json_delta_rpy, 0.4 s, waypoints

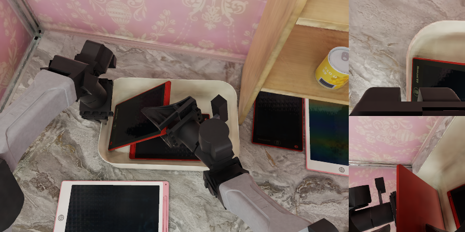R 440 107 141, 61 77 -17, -2 -20 -98, 59. L 438 237 64, 23 2 -97, 16 -99 2, 2. Camera 165 -6 775, 42 8 -91, 19 -98 1

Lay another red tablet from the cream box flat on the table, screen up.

{"right": {"position": {"x": 12.0, "y": -23.5, "z": 19.0}, "rotation": {"roll": -0.2, "pitch": -1.4, "yaw": -2.6}}, "left": {"position": {"x": 1.7, "y": 8.7, "z": 2.0}, "rotation": {"roll": 1.5, "pitch": -0.5, "yaw": 0.4}, "grip": 0.00}}
